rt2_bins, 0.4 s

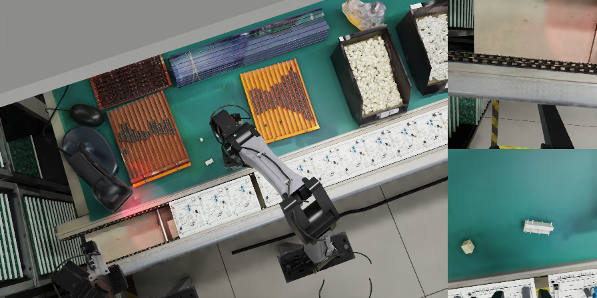R 332 -121 57, -3 -4 -100, -15 -99 4, 26. L 142 320 104, 16 2 -99, 9 -100 0, 30. Camera 149 -5 1337, 18 -6 -98, -33 -94 0

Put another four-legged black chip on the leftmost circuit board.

0 148 97 129 129 127 125 180 128 128 128 128 128 128 172
